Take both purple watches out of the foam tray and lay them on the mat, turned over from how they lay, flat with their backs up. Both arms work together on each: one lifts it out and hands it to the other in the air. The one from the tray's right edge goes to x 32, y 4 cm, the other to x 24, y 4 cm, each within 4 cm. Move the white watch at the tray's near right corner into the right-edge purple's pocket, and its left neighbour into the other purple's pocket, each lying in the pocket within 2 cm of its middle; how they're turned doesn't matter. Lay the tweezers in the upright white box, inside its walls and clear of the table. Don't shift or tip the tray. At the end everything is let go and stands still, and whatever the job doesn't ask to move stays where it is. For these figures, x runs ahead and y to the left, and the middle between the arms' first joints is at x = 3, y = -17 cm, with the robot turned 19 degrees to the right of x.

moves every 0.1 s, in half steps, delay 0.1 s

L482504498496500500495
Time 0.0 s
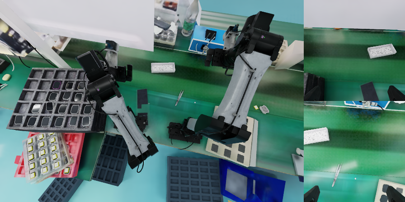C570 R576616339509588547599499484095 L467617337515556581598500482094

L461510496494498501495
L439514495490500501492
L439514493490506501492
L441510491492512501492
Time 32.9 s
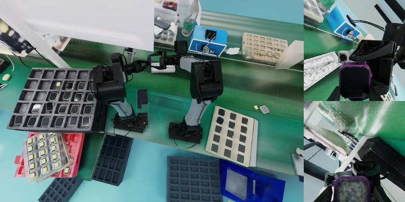C570 R499655371405527515504559419058 L498655369590512542535423447041

R498496500502500502492
R500496500500500500492
R500496500500500500495
R500496500500500500495
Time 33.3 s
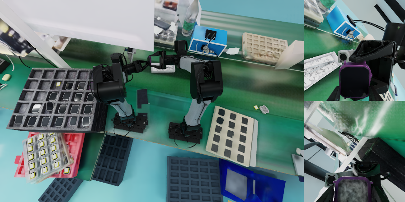C570 R499655372405527515504559419055 L498655369590512542535423447041

R500496500500500500506
hold
hold
hold
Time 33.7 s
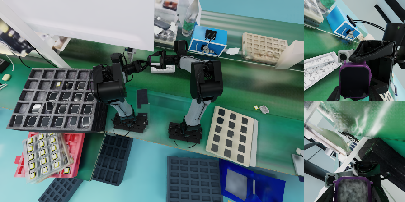C570 R499655372405527515504559419055 L498655369590512542535423447041

hold
hold
hold
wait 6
L500500500502500500517
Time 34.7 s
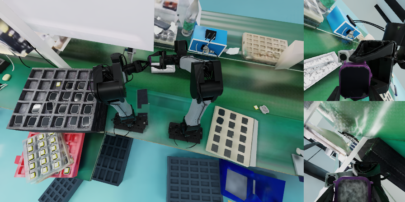C570 R499655372405528515504559419055 L498655369590512542535423447041

L500500500502500500517
L500502500500500500511
hold
L502504498
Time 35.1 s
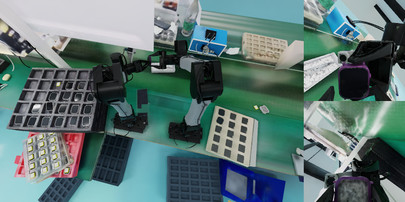C570 R499655372405528515504559419055 L498655369590511542535424446057

L502504498
L500504498
L500504498
L498504498
L496502496
L474500487
L457496477
R496500496504496500500 L437488463497504508500
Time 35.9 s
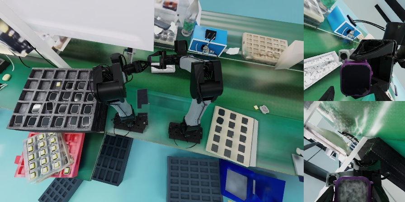C570 R499655372405528515504559419055 L496656368590512543535423448057

R493500493508494499500 L432480451496506515500
R493502493510494499500 L443478444494510517500
R488506487516490498500 L442484418484510520500
R484508480522486495500 L432480403479510525500
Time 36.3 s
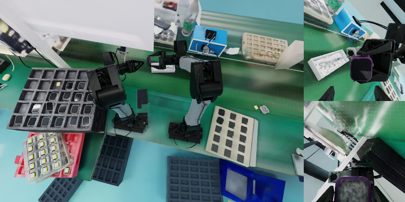C570 R498655371405528514506561421055 L486654367588519544542427447057

R481512474525482493500 L423476394473510529500
R478516470527478493500 L416472385472512533500
R480518470529478493500 L417466377470514538500
R480518470531478492500 L423464372468516536500
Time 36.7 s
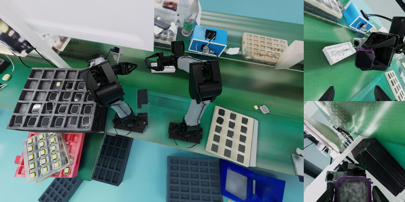C570 R495656368405529510514569429055 L475653361583532545553431451057

R476518467537474492500 L444466384474518535500
R472522463541472489500 L471474403481518530500
R467524461545470487500 L487480423489516527500
R467526461547468487500 L485478437497510530500
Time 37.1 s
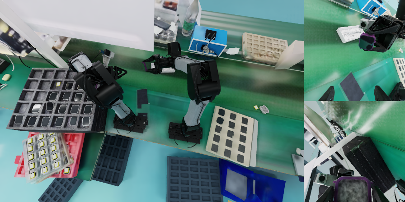C570 R490658363405531503525580445055 L462650349575553540566440454057

R470526463549468486500 L474476449502506532500
R472528463549470486500 L473478455502504532500
R474532463549470486500 L466480454500502532500
R474532463549470484500 L462482448496500535500
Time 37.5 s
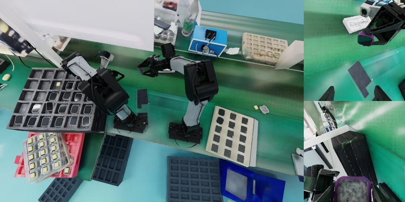C570 R484660358407537496536588470055 L457648342565565540575455451057

R473532461549470484500 L457480445494498539500
R473532461549470484500 L459480442493498541500
R476528463549468484500 L461484442488498536500
R476528463549468486500 L463490440484496532500
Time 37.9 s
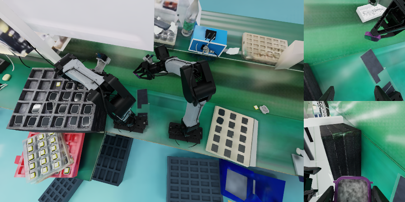C570 R478664352411544491544590497055 L449647336547578542585474454057

R478528462549470484500 L463494440481496528500
R476528463551470486500 L465494438481496528500
R478528462551470486500 L465490438479496525500
R479532460549470484500 L465490440478496523500
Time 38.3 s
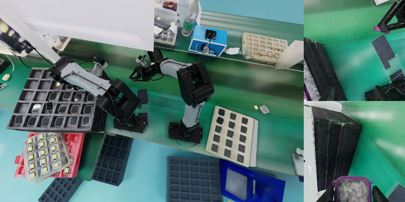C570 R473665347415551489547584526055 L441647328530587538590487458057

R480538462549470484500 L465492440478496521500
R480540462548470482500 L467492439476496519500
R484538466545472485500 L460492432474496519500
R487534471541476485500 L453490425470496518500
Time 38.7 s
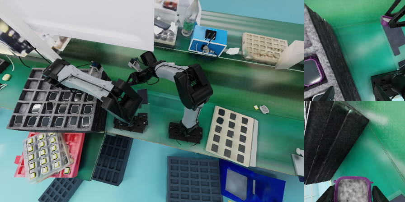C570 R467668340420559488545572552055 L434647320517594530593495463057

R492530479537480488500 L453492425470496516500
R492528479535480488500 L453494423469498510495
R492528479535480490500 L453496423470500505495
R489528477533480490500 L451494421470500503492
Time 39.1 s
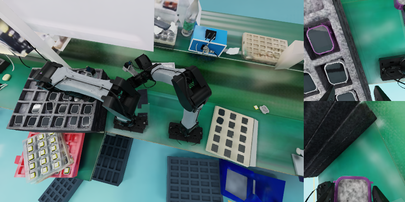C570 R463670337424565490542559569055 L424646310506598519594500467054

R489530477533480488500 L451494421474502499492
R490528479533480488500 L451492423477504497492
R490528481533482488500 L451492421479504494492
R498524486525486491500 L469494443485506494492
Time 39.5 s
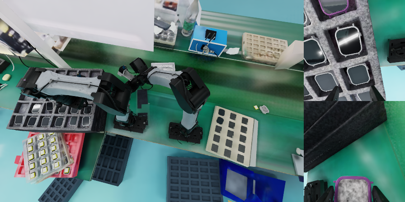C570 R460672333428569493535546581055 L414646298502600507595500470043

R498524486525486491500 L471494445487506493494
R496524486527486491500 L467492441489506493500
R492526481529482491500 L454492431489504493500
R494522485523486491500 L469494445491504491500
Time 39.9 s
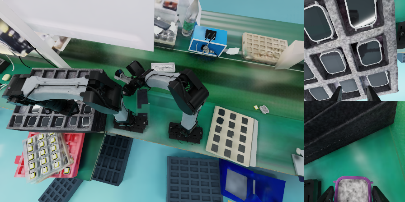C570 R458674331430571495531536588055 L407646291502600502595499469036

R492524483529484491500 L474500451493506489500
R490528481535482488500 L477502454493506489500
R492526481529482491500 L483502462495504489500
R490530481533482488500 L499512476496504486500
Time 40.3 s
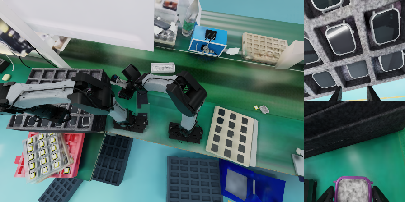C570 R453675326433574499522521595055 L398647281503600497595497469036

R492534487533482488500 L509516489498504486500
R497534488529486489500 L511514493501504488500
R501540492521488492500 L511516495501502488500
R508546499513494492500 L513514494501500488500
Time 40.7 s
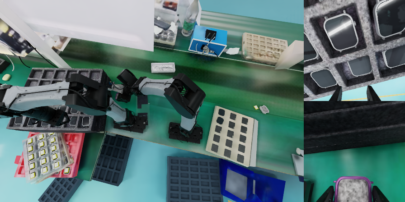C570 R450676323435576504513506599055 L397648280504600496594495467036

R508550501509496493500 L516514496501500488500
R508552497507496491500 L518514496501500488500
R507554495505496491500 L518514496501500488500
R511556495503498490500 L518512496501500488500
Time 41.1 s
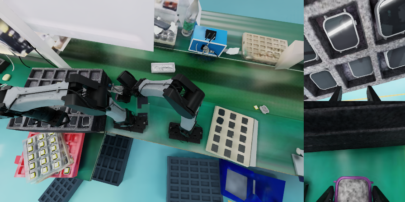C570 R449678323434575507510500599055 L397649279505600496594495467036

R514558496501500490500 L516508496501500490500
R514558496499500490500 L516508496501500490500
R514552496499500492500 L518506496501500488500
R514546496499500492500 L518506498501500490500
